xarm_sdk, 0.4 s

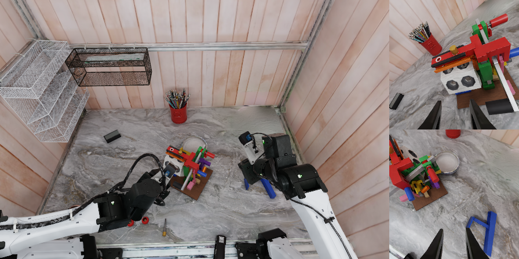R 234 -229 241, 59 32 -74, 49 -87 1, 26. L 233 48 190, 83 -35 -43, -53 -74 -43, 34. Camera -115 -55 858, 63 -1 -77, -3 -100 -1
right.set_servo_cartesian([233.5, -228.7, 240.9, 179.1, -41.9, 29.6])
right.set_gripper_position(205)
left.set_servo_cartesian([233.1, 48.4, 189.6, -135.0, -52.9, -74.1])
left.set_gripper_position(270)

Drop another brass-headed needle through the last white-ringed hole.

right.set_servo_cartesian([233.5, -228.7, 240.9, 179.2, -41.8, 29.6])
right.set_gripper_position(209)
left.set_servo_cartesian([174.9, 90.7, 160.7, -134.8, -17.1, -103.7])
left.set_gripper_position(279)
